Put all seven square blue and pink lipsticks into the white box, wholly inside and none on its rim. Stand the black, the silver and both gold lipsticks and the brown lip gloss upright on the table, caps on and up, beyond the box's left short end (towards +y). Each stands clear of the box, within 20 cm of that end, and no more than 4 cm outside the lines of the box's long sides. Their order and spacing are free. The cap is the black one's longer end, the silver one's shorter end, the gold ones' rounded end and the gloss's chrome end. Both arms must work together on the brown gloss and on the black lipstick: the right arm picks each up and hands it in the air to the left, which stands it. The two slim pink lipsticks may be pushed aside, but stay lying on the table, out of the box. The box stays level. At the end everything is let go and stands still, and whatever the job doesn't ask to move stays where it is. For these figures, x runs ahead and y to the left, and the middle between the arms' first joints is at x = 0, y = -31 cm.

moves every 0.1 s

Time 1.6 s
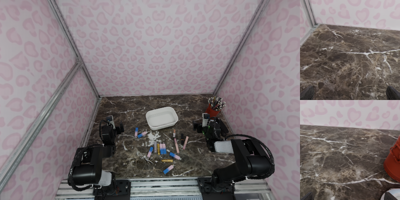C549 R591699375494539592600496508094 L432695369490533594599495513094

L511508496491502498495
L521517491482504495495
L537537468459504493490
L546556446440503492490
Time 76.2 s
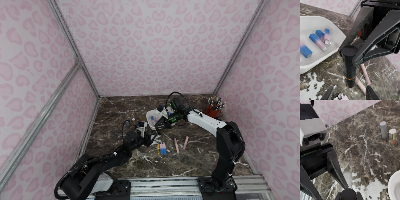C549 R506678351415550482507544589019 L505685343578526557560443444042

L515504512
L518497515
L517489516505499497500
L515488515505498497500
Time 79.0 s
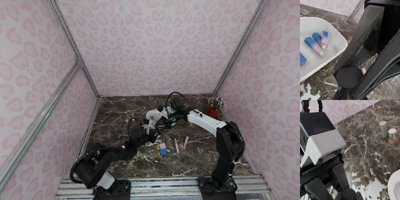C549 R506678351415550482508544589019 L512686348577524559560443444019

R500500500500500500520 L500501499500501500495
R500500500500500500520 L499501499500500500495
R500500500500500500513 L499501500500500500505
hold
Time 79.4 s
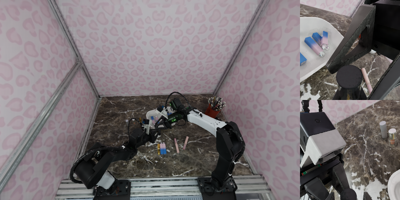C549 R506678351415550482508544589038 L512686348577524559560443444019

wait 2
R512495500499501498500
R525491501497501497500
R530498494490508485500 L491499497502503503500
R532504488485515475500 L482498494505505506500
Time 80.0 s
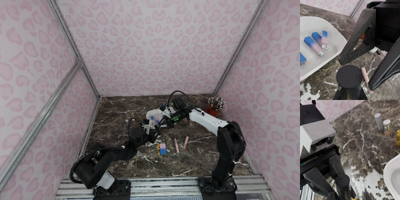C549 R512680352419556483516549585038 L512687348578525558560444443019

R528517482480529463500 L471494502519515513500
R526525479478541454500 L465490511533524519500
R521525478484547456500 L462499523544525522500
R519527479490550459500 L466505527551526521500
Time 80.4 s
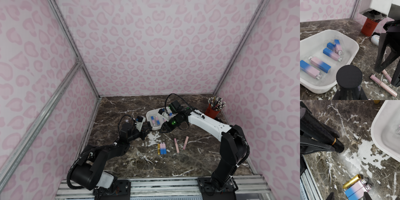C549 R517688345444582492561548564038 L497686355580524555559471425019

R519526480498553466500 L467533528538519517500
R517522484506555471500 L464550531526511513500
R512520481513552479500 L474552522516507508500
R506516480519548485500 L483547516512505505500
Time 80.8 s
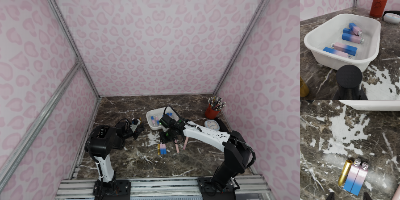C549 R519699333474596510593522530038 L485707364581528551556490417019

R504520471520537490500 L495528508511505502500
R503523464520527492500 L500516506511504500500
R504523478517520497500 L501501505510503500500
R503520495515517501500 L500501503505502500500
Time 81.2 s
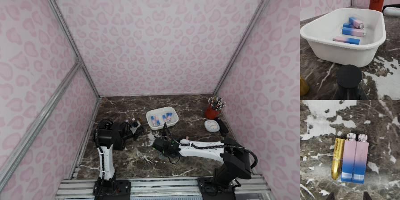C549 R520710318490596526599507513038 L485713365583524551553498415019

R501509511513514503500 L499501502
R500501514510510503500 L499502501
R500498512508506502500 L499502501
R502498508506503500500 L499502501
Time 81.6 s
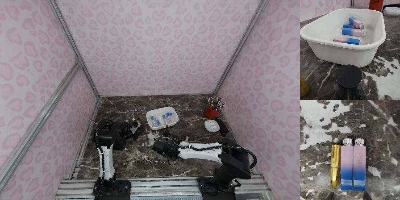C549 R520711320489594533599510505038 L485713365583524550552499415019

R504499506505502499500 L499502501
R504499505504502499500 L499502500
R504499503503501499500 L499502500
R503499502
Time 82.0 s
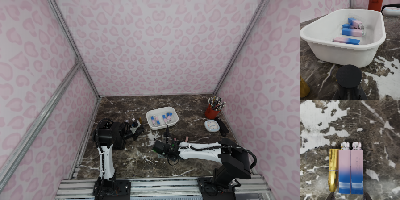C549 R520712322490593536600509503038 L485713366583523550552499414019

R501499501
hold
R499498500
R499498499
R499498499
R499498499
R499498499
R499498499
R499498499
hold
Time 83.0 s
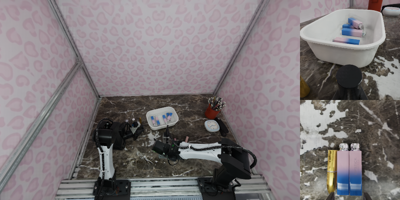C549 R521712322491593537600509503038 L485713366584523550551499414019

R500503501500499498509 L499501500499499500522
R500508502499499497509 L499501500499499500522
R500512502498499495505 L493497495499500500514
R500516503498499494500 L487492489
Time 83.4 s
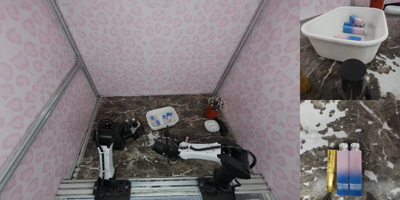C549 R521713322492593536600508503047 L483715365582525551553497415040

R500518503498499493500 L480478483499501500500
R500517503498499494500 L479462481500503500500
R500514503498499495500 L488443488504504499500
R499513503498499495500 L497438492505504499500
